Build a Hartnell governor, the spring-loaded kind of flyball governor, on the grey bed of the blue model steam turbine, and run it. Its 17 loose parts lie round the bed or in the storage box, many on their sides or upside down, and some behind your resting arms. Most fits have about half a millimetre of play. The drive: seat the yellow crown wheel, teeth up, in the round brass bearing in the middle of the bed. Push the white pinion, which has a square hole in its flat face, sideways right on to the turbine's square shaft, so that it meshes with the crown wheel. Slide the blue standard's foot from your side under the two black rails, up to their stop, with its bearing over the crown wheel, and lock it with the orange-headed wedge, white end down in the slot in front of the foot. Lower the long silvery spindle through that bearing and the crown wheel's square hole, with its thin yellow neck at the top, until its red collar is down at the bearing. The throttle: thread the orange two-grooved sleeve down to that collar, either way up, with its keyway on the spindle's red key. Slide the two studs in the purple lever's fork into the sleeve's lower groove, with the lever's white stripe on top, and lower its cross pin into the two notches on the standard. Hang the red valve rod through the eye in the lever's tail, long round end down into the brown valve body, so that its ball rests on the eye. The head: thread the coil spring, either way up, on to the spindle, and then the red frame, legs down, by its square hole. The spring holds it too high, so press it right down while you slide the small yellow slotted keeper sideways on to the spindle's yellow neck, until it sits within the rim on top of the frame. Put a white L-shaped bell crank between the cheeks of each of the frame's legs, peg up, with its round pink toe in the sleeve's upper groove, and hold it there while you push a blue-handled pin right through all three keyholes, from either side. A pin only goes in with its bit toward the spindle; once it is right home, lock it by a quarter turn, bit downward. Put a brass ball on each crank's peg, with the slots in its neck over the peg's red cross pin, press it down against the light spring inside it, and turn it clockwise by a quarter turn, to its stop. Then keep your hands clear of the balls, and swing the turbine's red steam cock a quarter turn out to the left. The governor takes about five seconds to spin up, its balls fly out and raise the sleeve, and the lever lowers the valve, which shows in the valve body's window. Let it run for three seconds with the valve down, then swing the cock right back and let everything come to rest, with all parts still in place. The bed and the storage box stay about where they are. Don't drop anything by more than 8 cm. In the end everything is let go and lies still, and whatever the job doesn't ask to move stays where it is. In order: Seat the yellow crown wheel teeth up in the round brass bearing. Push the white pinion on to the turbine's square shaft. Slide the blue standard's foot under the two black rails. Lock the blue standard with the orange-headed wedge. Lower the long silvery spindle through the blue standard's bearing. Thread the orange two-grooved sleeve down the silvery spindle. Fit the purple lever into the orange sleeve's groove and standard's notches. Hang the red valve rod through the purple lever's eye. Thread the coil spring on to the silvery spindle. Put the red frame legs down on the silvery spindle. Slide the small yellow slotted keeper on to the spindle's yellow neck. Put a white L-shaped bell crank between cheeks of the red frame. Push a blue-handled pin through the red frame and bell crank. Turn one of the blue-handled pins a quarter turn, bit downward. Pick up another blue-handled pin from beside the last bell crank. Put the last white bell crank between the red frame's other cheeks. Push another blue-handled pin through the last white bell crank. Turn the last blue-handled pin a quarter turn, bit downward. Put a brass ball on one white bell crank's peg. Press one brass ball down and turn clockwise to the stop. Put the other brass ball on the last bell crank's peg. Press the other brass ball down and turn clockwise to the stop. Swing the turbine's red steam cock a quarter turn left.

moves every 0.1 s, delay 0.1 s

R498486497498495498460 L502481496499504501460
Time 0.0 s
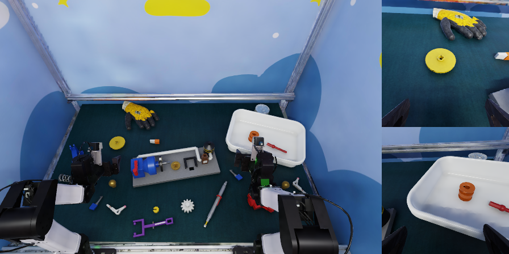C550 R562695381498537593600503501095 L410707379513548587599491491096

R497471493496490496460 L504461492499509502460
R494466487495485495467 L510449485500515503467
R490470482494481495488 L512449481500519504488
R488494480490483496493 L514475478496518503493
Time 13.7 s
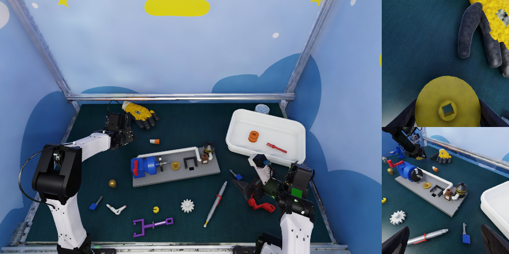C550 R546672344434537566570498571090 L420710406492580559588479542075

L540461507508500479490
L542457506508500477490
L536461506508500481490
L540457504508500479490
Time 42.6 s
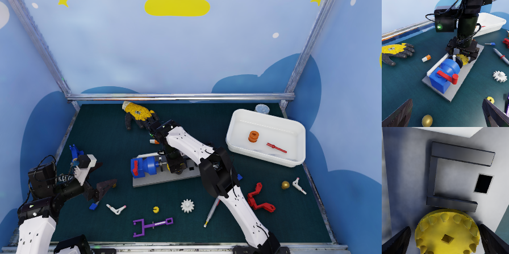C550 R484714373509600504535501406086 L428672342565539566571499430089

R500502498
R500502498
R500502498
R500502498
R500502498
R500502498
R500502498
R500502499
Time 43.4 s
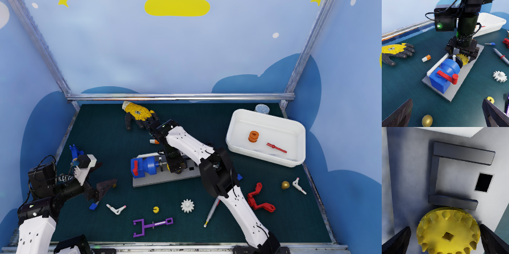C550 R484713373508600504535501406086 L428672342565539566571499430089

R500502499
R500502499
R500502500
R500502500
R500502500
R500502500
R500502500
R500502500
R500502500
R500502500
R501503499
R501503499
R501502499
R501502499
R499491498
R497480497
R497469497
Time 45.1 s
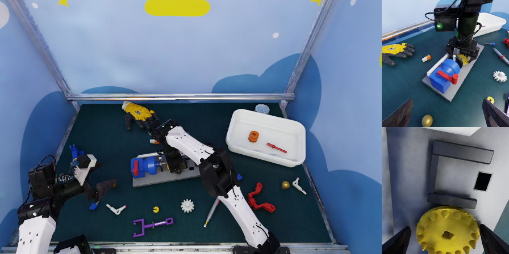C550 R484713373509600504535501406086 L428672342565539566571499430089

R498463495
R502464488497494500500
R506467482495487499500
R507472477493481499500
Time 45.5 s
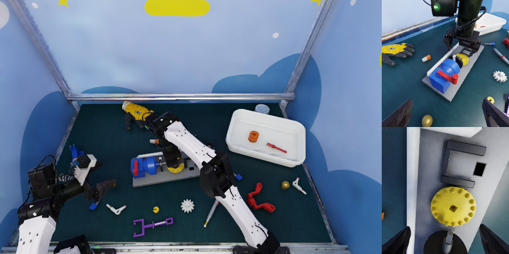C550 R481702373506600507538505408086 L428672342565539566571499430089

R506473475492477501500
R507471472492476502500
R509465470492475503500
R509462469493475505500
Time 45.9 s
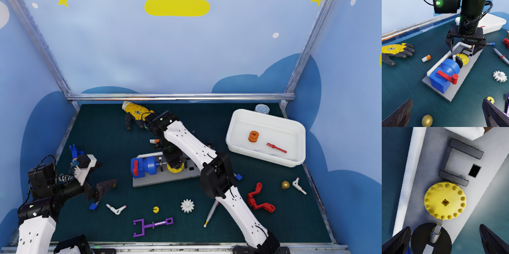C550 R481699370505600503556500417086 L428672342565539566571499430089

R509463469493474505500
R509468468493474505500
R510473468492474504500
R511477467492474504500
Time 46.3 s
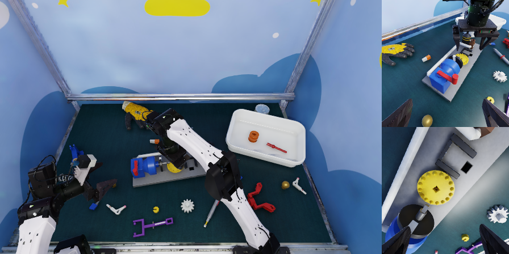C550 R483693364502600499574498433086 L428672342565539566571499430089

R510479468492474505500
R511481466492474505500
R510482467492474506500
R510486467492475506500
